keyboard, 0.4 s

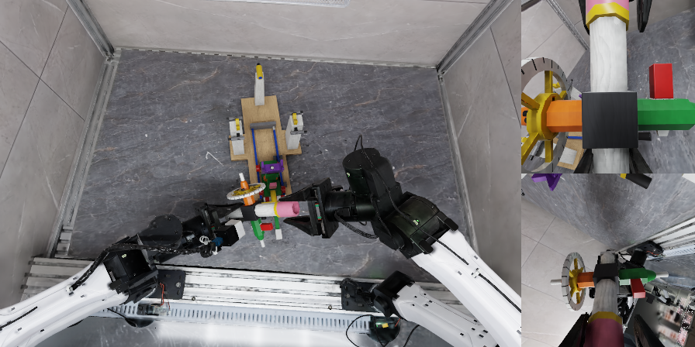R 65 588 137, -83 55 8, 21 44 -87, 42. L -38 649 145, 84 29 47, 29 49 -82, 26. Camera 829, 1 94 34, 100 -1 0

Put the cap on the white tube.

R> a1 s1 i6 q4 l1 L> d1 r1 s1 x14
